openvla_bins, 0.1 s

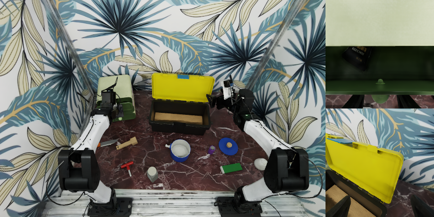R 283 -81 861, -43 -53 73, 90 -34 28, 89. L -264 13 895, -13 -5 99, 98 -14 12, 45. Camera 904, 1 -61 -79

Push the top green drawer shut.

128 128 128 128 128 128 255 127 123 132 128 128 128 131
